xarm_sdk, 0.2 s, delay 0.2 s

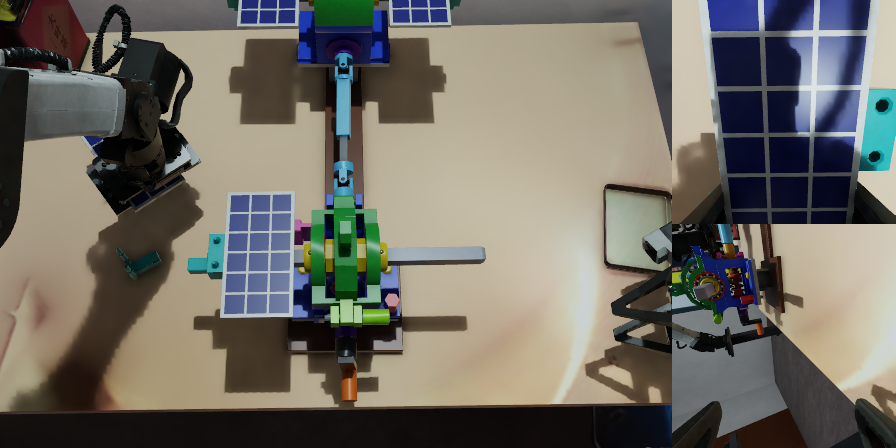R 225 -339 101, -1 93 -37, -7 -36 -93, 94. L 436 248 67, 17 17 -97, 62 -79 -3, 78. Camera 12 -7 856, 41 0 -91, -1 -100 -1
right.set_servo_cartesian([225.4, -339.0, 100.8, -111.5, 3.8, -1.1])
right.set_gripper_position(847)
left.set_servo_cartesian([436.3, 247.8, 66.9, -178.5, -13.9, 37.6])
left.set_gripper_position(702)

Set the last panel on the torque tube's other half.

right.set_servo_cartesian([225.4, -339.0, 100.8, -111.4, 3.7, -1.2])
right.set_gripper_position(850)
left.set_servo_cartesian([389.9, 264.9, 96.9, -181.3, -14.9, 35.2])
left.set_gripper_position(327)
